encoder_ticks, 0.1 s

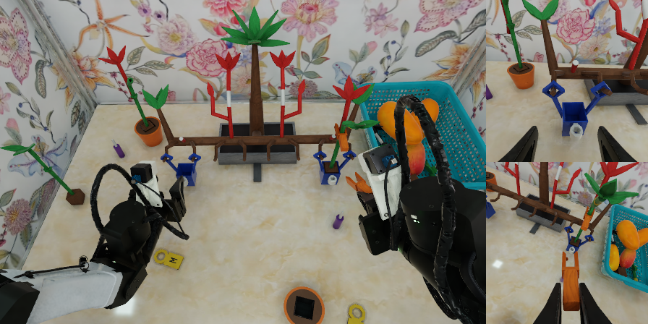R joints 41 51 55 -40 23 2, 255 -171 267, 82 19 -54, 35 -92 21, 13. L joints -19 85 17 56 -14 -8, 370 217 130, 98 -9 -19, -8 -99 7, 61. Camera -2 -1 710, 59 7 -80, 4 -100 -5
2514,2634,2678,1595,2313,2067,13,1828,3017,2245,2683,1892,1962,61

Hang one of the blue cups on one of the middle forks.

2514,2634,2678,1595,2313,2067,0,1754,3189,2268,2785,1759,1964,62
